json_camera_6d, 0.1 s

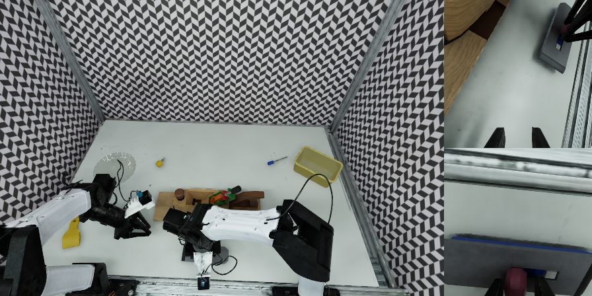R -56 329 739, -1 63 78, -100 5 -5, 28. L -243 261 747, 69 52 50, 32 40 -86, 24. Camera 817, 1 -65 -76
{"right": {"position": [-0.056, 0.329, 0.739], "rotation": [0.065, 0.777, -0.626, -0.998, 0.046, -0.047], "gripper": 0.028}, "left": {"position": [-0.243, 0.261, 0.747], "rotation": [0.648, -0.754, -0.106, 0.322, 0.397, -0.859], "gripper": 0.024}}

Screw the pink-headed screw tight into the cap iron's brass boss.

{"right": {"position": [-0.056, 0.329, 0.739], "rotation": [0.065, 0.777, -0.626, -0.998, 0.046, -0.047], "gripper": 0.024}, "left": {"position": [-0.242, 0.261, 0.747], "rotation": [0.648, -0.754, -0.105, 0.322, 0.396, -0.860], "gripper": 0.025}}
